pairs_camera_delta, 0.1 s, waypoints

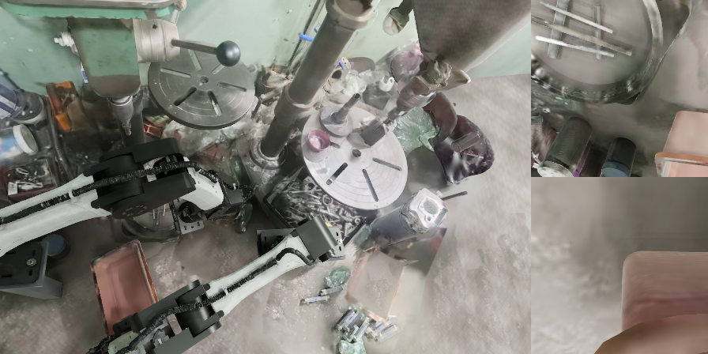R -368 424 902, -29 12 95, -39 -92 -1, 4. L -255 109 905, -60 19 77, 26 97 -3, 35. Camera 1100, 27 -40 -88

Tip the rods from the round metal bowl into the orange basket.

R: position x=-21 y=+6 z=-27 rotation rx=+0.0 ry=-2.0 rz=+9.5 grip=-4 | L: position x=-8 y=+28 z=+26 rotation rx=-5.5 ry=-2.8 rz=+3.7 grip=-1
